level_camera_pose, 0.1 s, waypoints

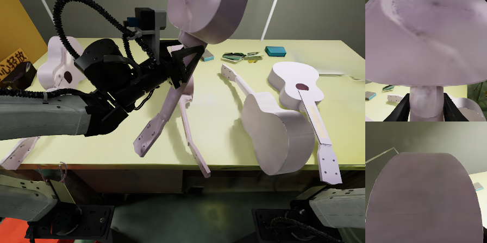R 134 -15 385, -51 9 85, 75 53 40, 94. L 22 186 370, 81 -27 52, 52 -9 -85, 45. Camera 549, 0 77 64, 100 0 0
R534496346449509585575553540094 L505546343581473552552491415045

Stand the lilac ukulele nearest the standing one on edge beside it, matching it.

R533496346448506585574553541094 L506546343581473553552491415001
